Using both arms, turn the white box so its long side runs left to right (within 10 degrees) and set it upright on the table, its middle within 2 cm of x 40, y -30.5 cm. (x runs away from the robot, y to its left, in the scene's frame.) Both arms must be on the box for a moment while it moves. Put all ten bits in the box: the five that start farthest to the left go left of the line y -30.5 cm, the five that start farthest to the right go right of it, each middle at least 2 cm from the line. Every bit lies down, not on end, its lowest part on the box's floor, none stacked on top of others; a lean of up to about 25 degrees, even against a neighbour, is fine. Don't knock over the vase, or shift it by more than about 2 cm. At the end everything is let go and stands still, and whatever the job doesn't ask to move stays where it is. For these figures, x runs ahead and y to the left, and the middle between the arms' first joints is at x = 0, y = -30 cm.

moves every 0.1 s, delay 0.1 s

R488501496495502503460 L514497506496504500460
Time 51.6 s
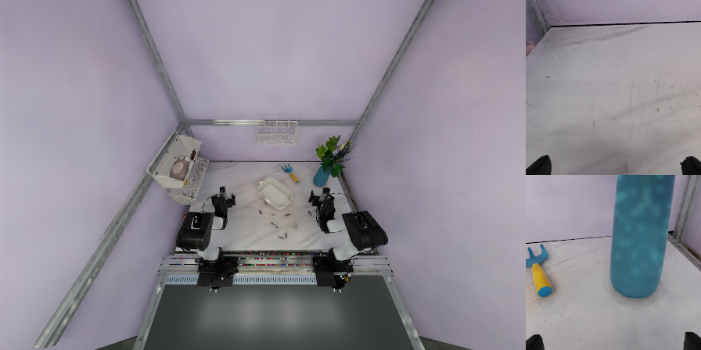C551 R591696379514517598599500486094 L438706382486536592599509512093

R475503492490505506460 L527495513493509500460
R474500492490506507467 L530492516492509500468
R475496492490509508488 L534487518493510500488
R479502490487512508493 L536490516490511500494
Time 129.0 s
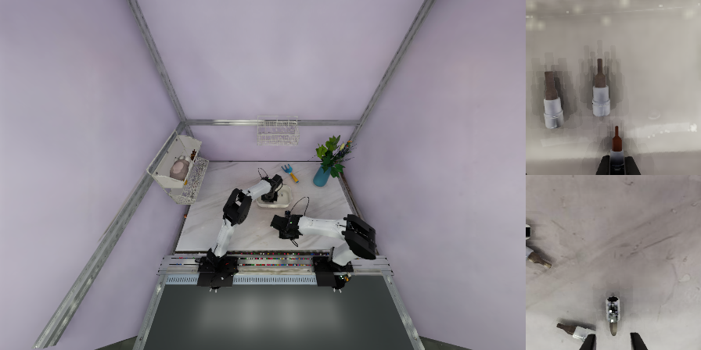C551 R535718323500598521600500499024 L513725381503599514600498490010

L496502499
L496502499
L496502499
L496502499
L496502499
L496502499
L496502499
R500505504500498500500 L496502499499500502514
R499510507500495500500 L496502499499500502508
R499515508500494500500 L497488498499500501506
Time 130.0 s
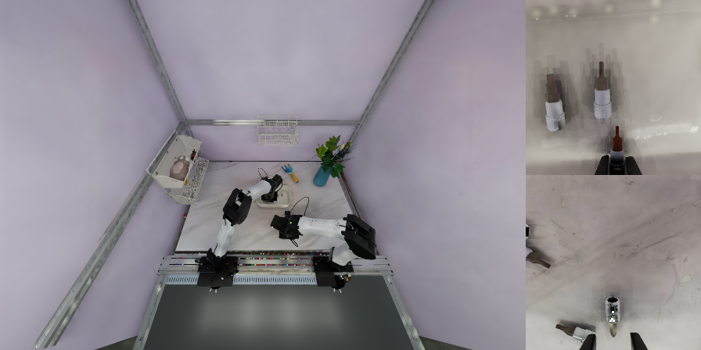C551 R535719323500598521600500500024 L512726382502599514600500491015

R498516508500494500500 L502469498
R497513507500496501500 L504456499
R496510505500497502500 L506447501
R496507504 L506447501502501497500
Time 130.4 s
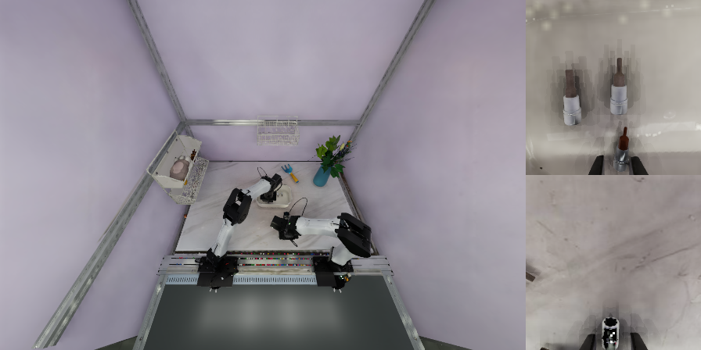C551 R535724324501598521600498504024 L511723382499599513600502491018

R497504503 L505458497
R498502503 L503461495
R498502503 L504462496
R498502503 L506460498502501497500
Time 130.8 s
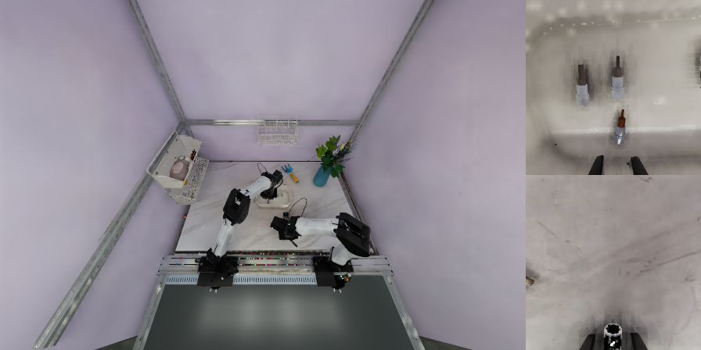C551 R535725324500598521600499505024 L511716382498599512600503491018

R498502503 L507461499503501496500
R498502503 L506465498502501497500
R498502503 L505469496502501497500
R498502503 L506469497502501497500
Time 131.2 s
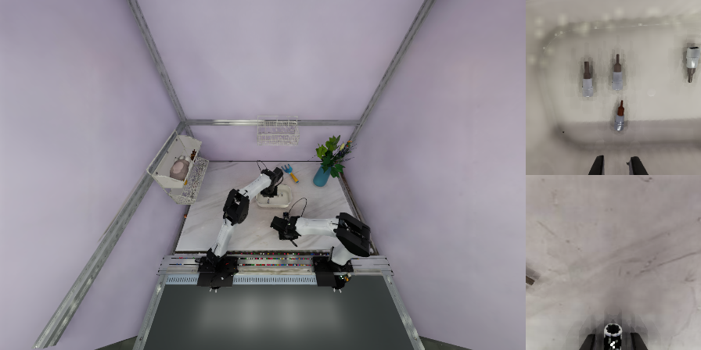C551 R535725324500598521600499506024 L511711383498599512600503491018

R498502503 L506471497502501497500
R498502503 L507471498502501496500
R498502503 L507475498502501496500
R498502503 L506480497502501496500
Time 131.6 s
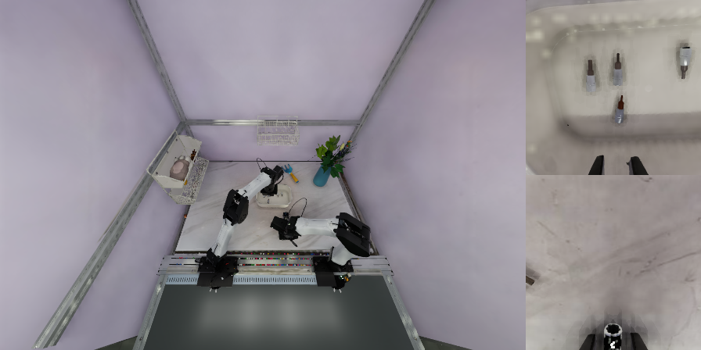C551 R535725324500598521600499506024 L511707383498599513600503491018

R498502503 L506482497502501496500
R498502503 L507482497502501496500
R498502503 L507482497502501496500
R498502503 L507482497502501496500
R498502503 L506482499502500496500
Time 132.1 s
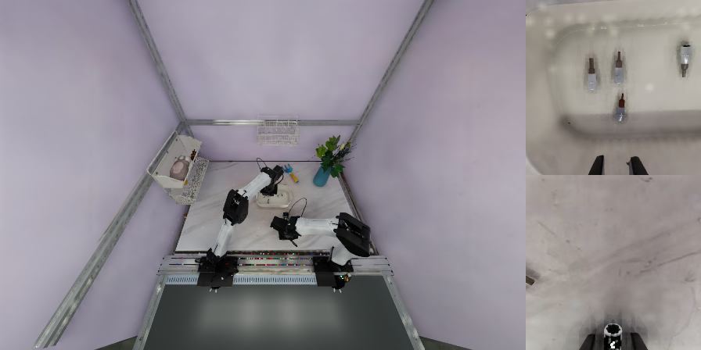C551 R535725324500598521600499506024 L510707382498599512600503491018

R498502503 L505484499502500496500
R498502503 L504487499502500497500
R498502503 L502492499
R498502503 L502498499
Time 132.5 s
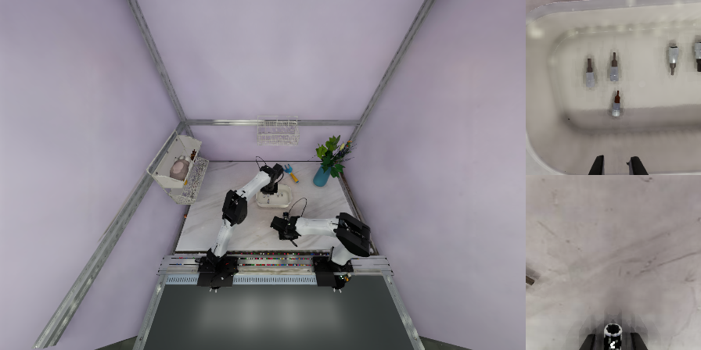C551 R535725324500598521600499506024 L511702383501599514600500491018

R498502503 L502502499
R498502503 L502503499
R498502503 L501503500
R498502503 L501503500
R498502503 L501503500
R498502503 L501503500
R498502503 L501503500
R498502503 L500503501
R498502503 L500503501
R498502503 L500503501
R498502503499500502476 L500502501500500500505
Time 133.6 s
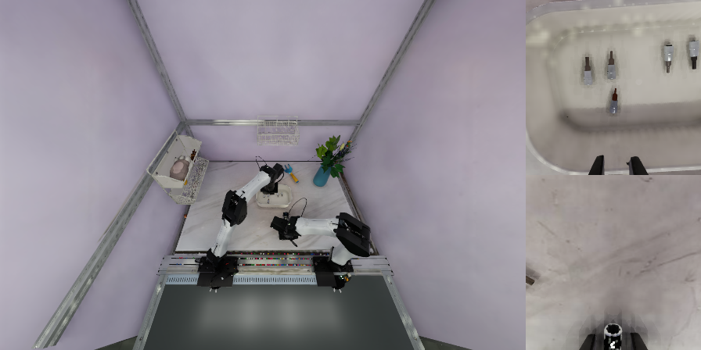C551 R535725324500598521600499506024 L512702382502599515600500491018

R498502503499500502476 L499501501500500500505
R499502502499500501491 L489503490500496501500
R499502502499500501490 L479505480500493501500
R501487505499501501490 L470503471500491501500
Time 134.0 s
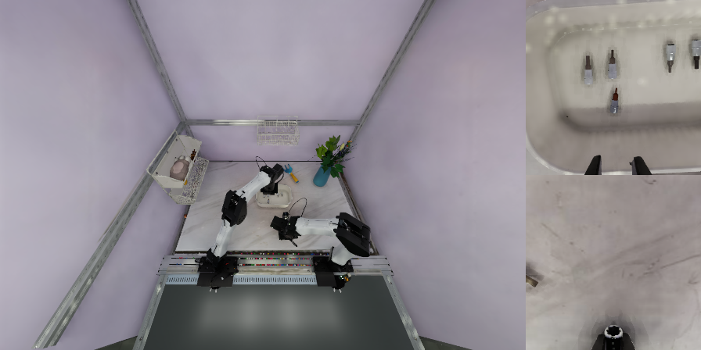C551 R534725324499598521600500506011 L510704380501599513600500492022

R502473508 L469493474503490499500
R502466510 L476488484506491497500
R503460518 L478491486506491497500
R507460525 L476496485505491499500
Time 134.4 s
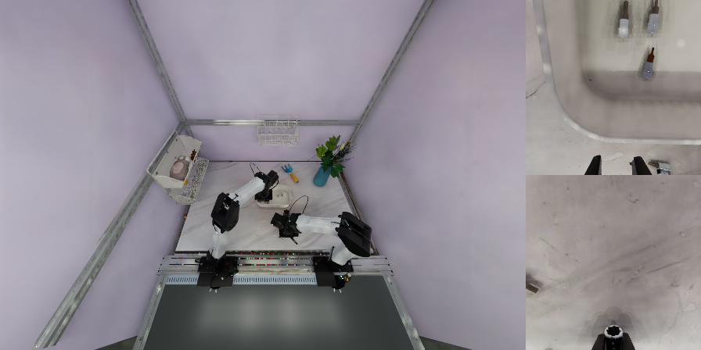C551 R535721327500598521600499504011 L502704370499599511600501499022

R512462530 L472499482504491500500
R512465533499497501490 L472499480504490500500
R510467534499496502490 L475499479505490500500
R510469535499495502490 L477499478504490500500
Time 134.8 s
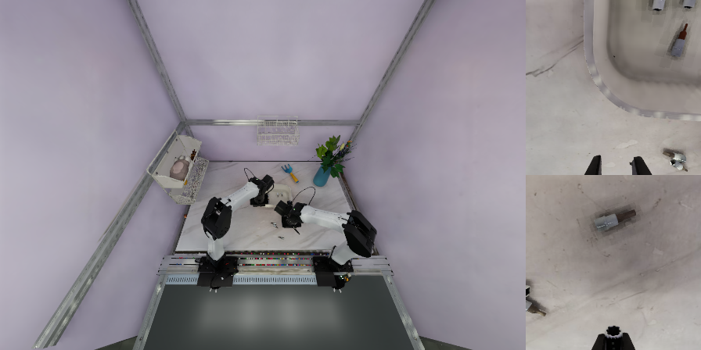C551 R540712338501598521600499501011 L494705362499599512600501507022

R506474536499495502490 L489502477504490500500
R501478537499495501490 L499504477504490501500
R497482538498495501490 L509507475503491501500
R492484540498495501490 L515507478503491501500
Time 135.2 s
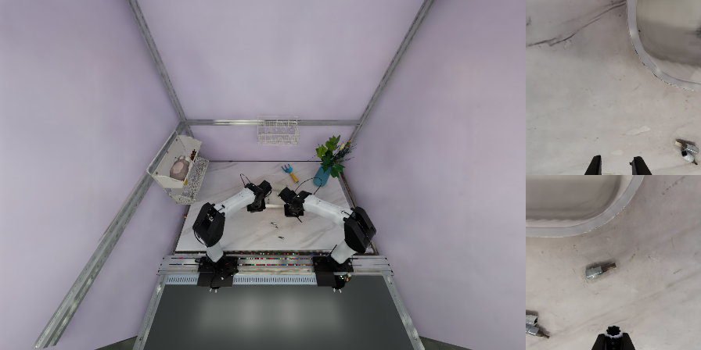C551 R543706351500598522600499501011 L492706354498599513599500515022

R488485540498496502490 L517507483503489501500
R486487538499496502490 L518506487503489501500
R484490537498497502490 L520508488503488502500
R484492537498497502490 L522510490502487502500
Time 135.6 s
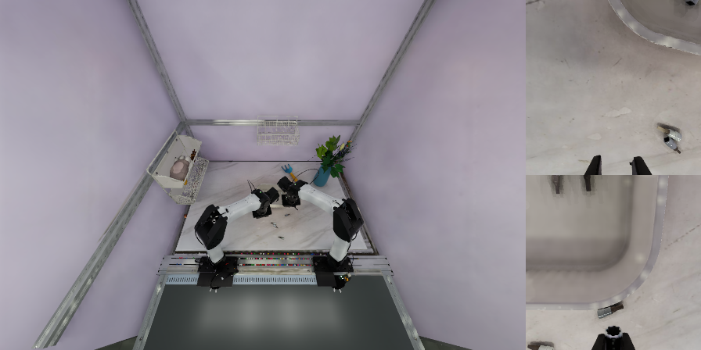C551 R540703365500598521600499503011 L499707347498599515598499522022

R486493530499498502490 L518508494502489502500
R488500527499498502490 L519507495502488502500
R489505525 L520507494502487503500
R490513523 L522509492502486503500
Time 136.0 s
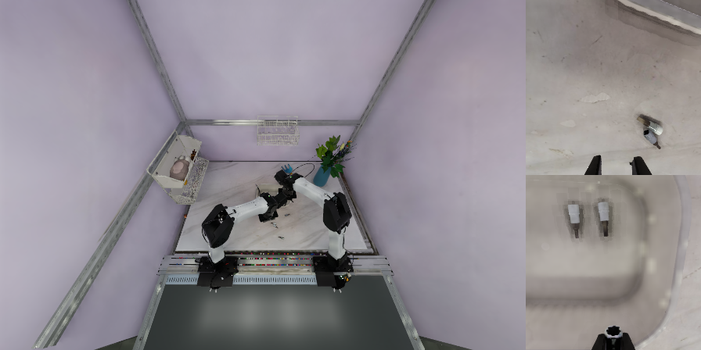C551 R536704375500598521600499504011 L507709344497599515595498531022

R493518518 L519511490501486504500
R495518512 L514511490501485504500
R494517511501498503490 L512510492501485505500
R495518509500499503490 L510510493501485505500
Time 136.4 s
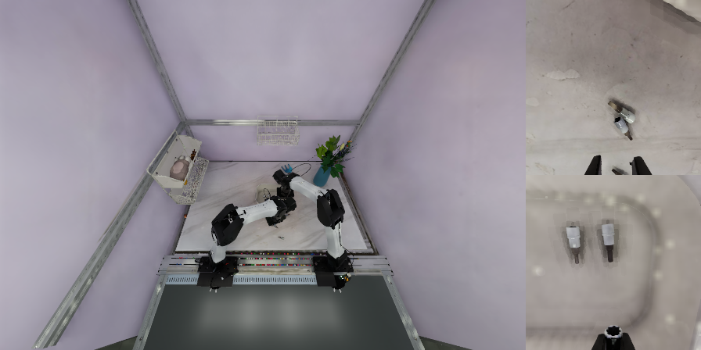C551 R535711380501598520600498504011 L517712340496599515591497542022

R496520508 L508511493501486505500
R496519507 L505512493501486505500
R497517507500499503490 L503512494501487506500
R496511505500499503490 L499510496501490505500
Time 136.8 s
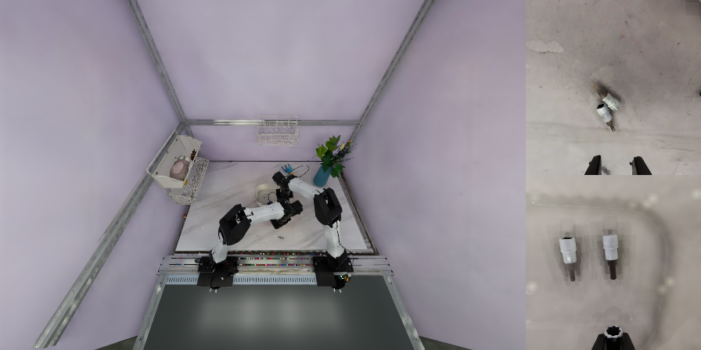C551 R534717382501598519600498504011 L522714337494599515585497553022

R496509505500499503490 L496510498501490505500
R496508505500499503490 L493510498501491505500
R497509504 L494512499501491506500
R498507503 L494510498500494506500
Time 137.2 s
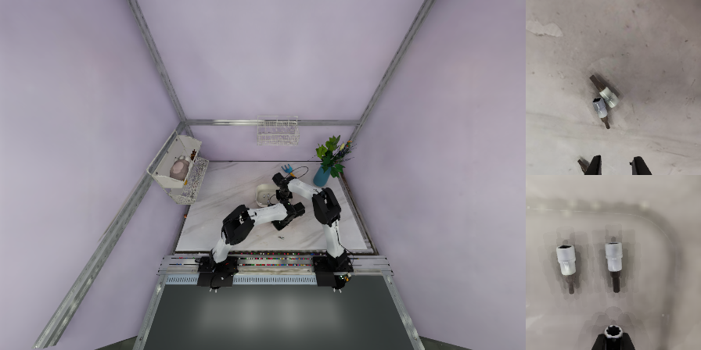C551 R534720383500598520600499505011 L524716336492599515579497561022

R498507503 L493510499500494505500
R498507504 L491510499500494505500
R498508504 L491512499500493505500
R498507502 L491512499500495506500
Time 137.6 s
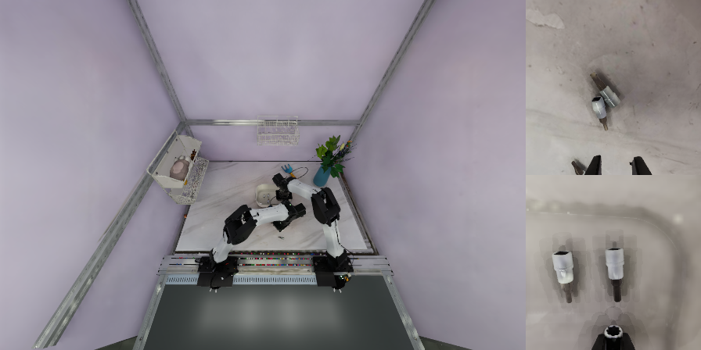C551 R534722383500598520600499505011 L524718336491599514576497565022

R498505502 L491510499500497506500
R498502501 L492507500500498505500
R498501502 L492505500501499504500
R498501501 L492504500501500504500
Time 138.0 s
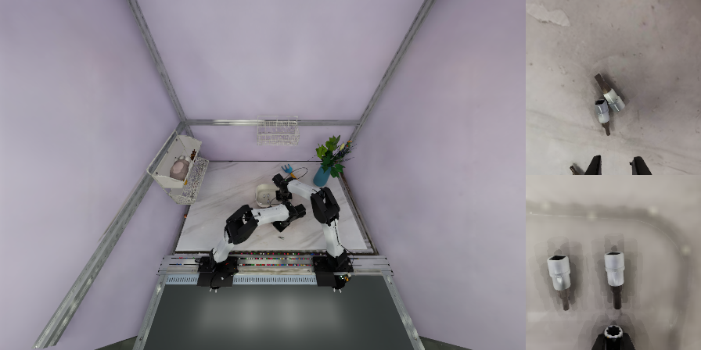C551 R534723384500598520600499505011 L524719336489599514573498568022

R498501501 L492504500501500504500
R498501501 L492504500500500504500
L493504499500500504500
L493505498499500504500
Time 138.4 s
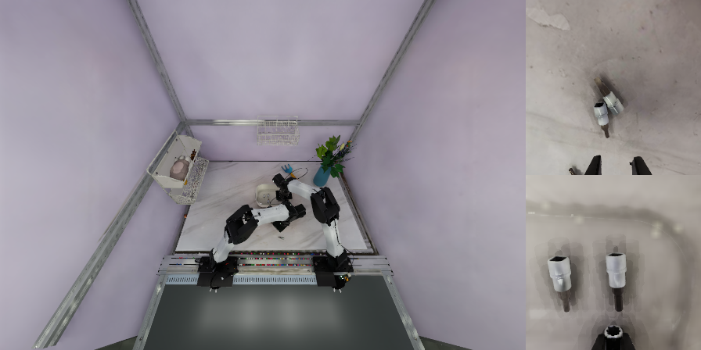C551 R534724384499598519600500505011 L523719336489598515573498568022

L494504498499500503500
L496502498
L498500498
L499500499
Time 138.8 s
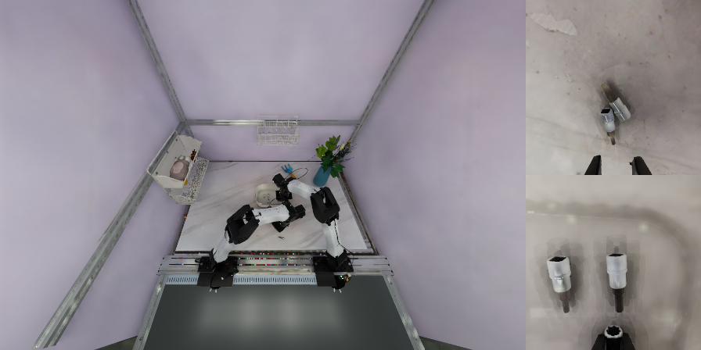C551 R534724384499598519600500505011 L522720336486598514573500568022

hold
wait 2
R499499501501500500514 L499506499500499500500
R499499501501500500508 L497511498500498500500
R499486501501500500506 L498515499
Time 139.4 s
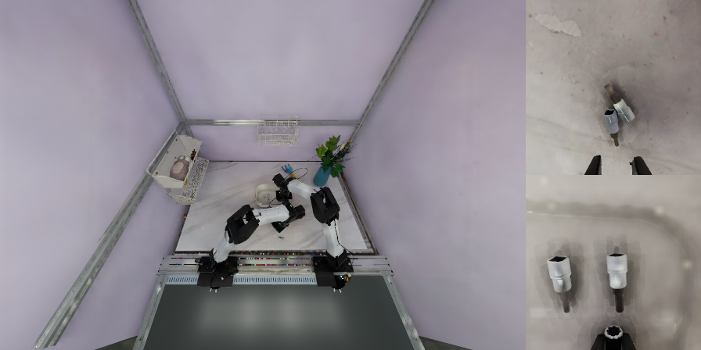C551 R534724384498598519600501505016 L521721335485598514573502569022

R500473500 L502516501501498498500
R500461500 L506514503501498497500
R502457498 L507512503501498497500
R504458495 L507509503501499497500
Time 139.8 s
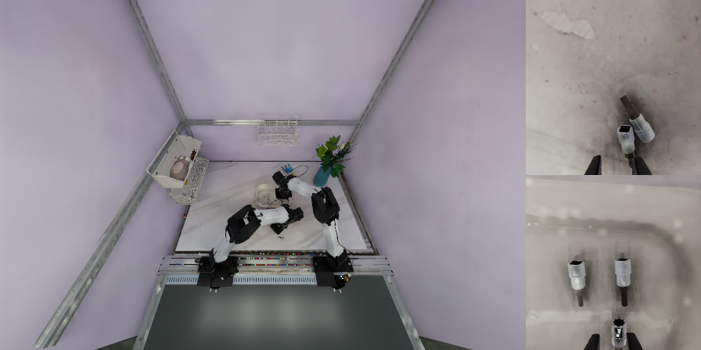C551 R533718385498598520600501505019 L519726335483598513571504570022

R505467492 L506506503501499497500
R506469492 L506504503501500497500
R505469493 L505503503501500497500
R504466495 L505503503501500497500
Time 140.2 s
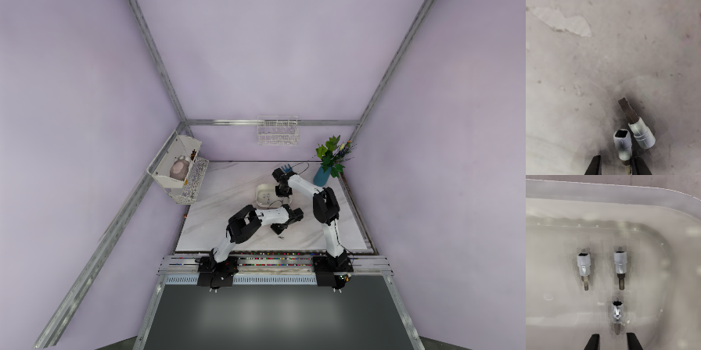C551 R533713385499598518600500505019 L519727335483598513571503570022

R503467496 L505503503501500497500
R503469495 L505503503501500497500
R504471495 L505503503501500497500
R503471496 L505503503501500497500
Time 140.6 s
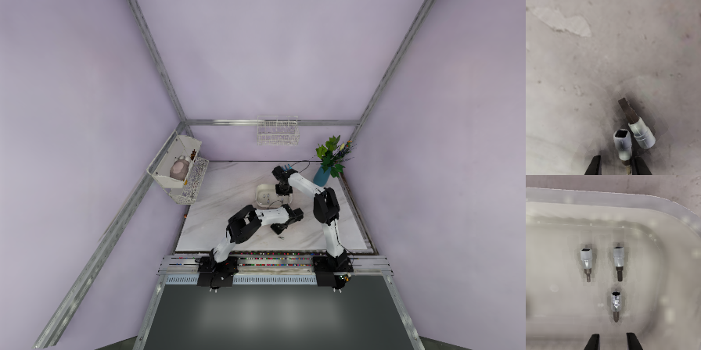C551 R533709385499598518600500505019 L519727335483598513571503570022

R503470496 L505503503501500497500
R503472496 L505503503501500497500
R503475496 L505503503
R503478496 L505503503
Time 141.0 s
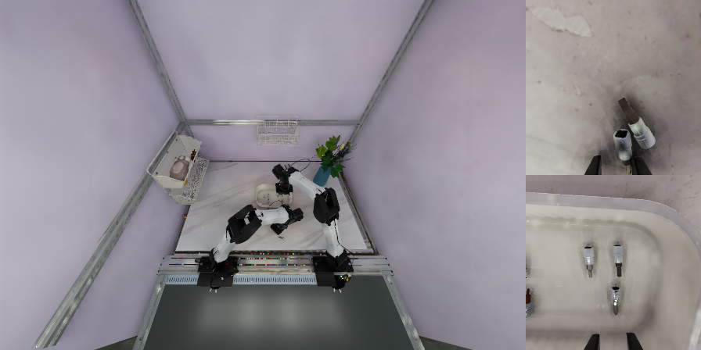C551 R533706385499598518600500505019 L519727335483598513571503570022

R503479496 L505503503
R503480497 L505503503
R502480497503500502500 L505503503
R502482498503500502500 L505503503
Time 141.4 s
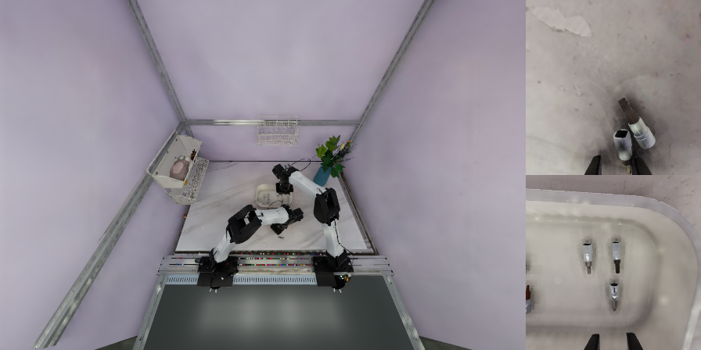C551 R533704385499598518600500505019 L519727335483598513571503570022

R501488498 L505503503
R501497498 L505503503
R501504499 L505503503
R501506499 L505503503
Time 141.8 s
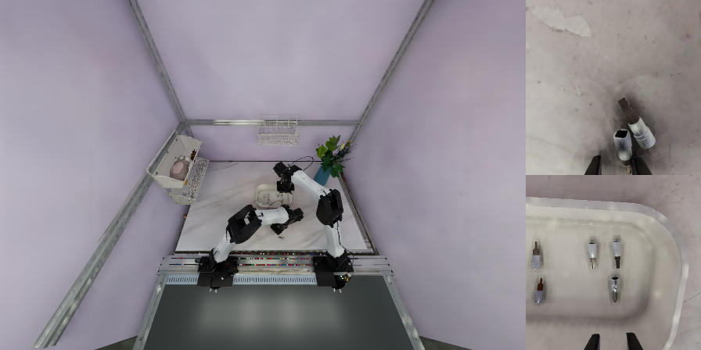C551 R533699384497598521600502505019 L519727335483598513571503570022

R501506499 L505503503
R501506499 L505503503
R500506499 L505503503
R501505499 L505503503
R500504500 L505503503
R500504500 L505503503
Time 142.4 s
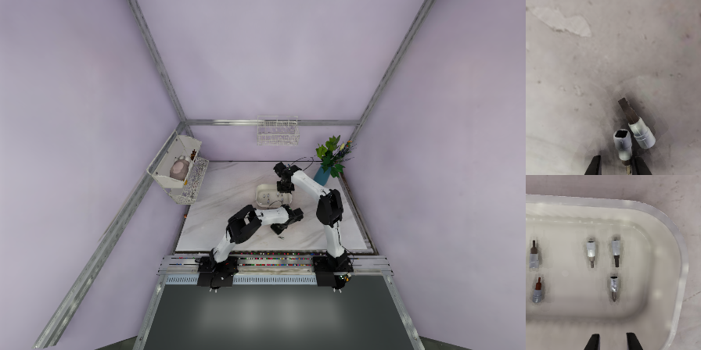C551 R533699384498598520600501505019 L519727335483598513571503570022

R500503501 L505503503
R500503501 L505503503
R500503501 L505503503
R500503501 L505503503
R500502501499500499520 L505503503501500497477
R500501501499500499519 L505503503501500497477
R500502501499500499511 L501502499499500499492
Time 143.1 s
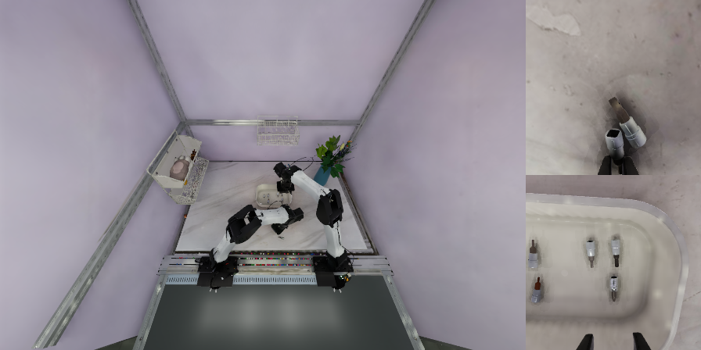C551 R533700384498598520600501505032 L521727335485598515571501570007

R499500501 L501502499499500499493
R499497501 L497488501499502500493
R499497501 L493474502498503500493
R499497501 L492468503498504500493
